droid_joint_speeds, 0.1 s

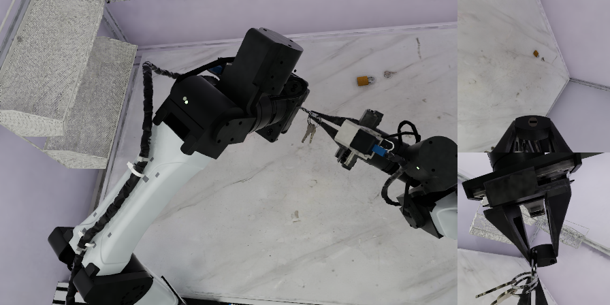R joints 32 91 41 70 -31 -19, 323 2 299, 41 87 27, 74 -49 46, 4. L joints -42 98 116 -67 -10 -91, 343 39 327, 59 -30 -75, 57 -50 65, 32. Camera 1 2 848, 41 23 -88, 10 -97 -21

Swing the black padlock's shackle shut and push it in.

[0.00, 0.00, 0.00, 0.00, -0.01, 1.61, 1.00, -0.01, 0.05, 0.06, -0.02, 0.10, -0.02, 1.00]
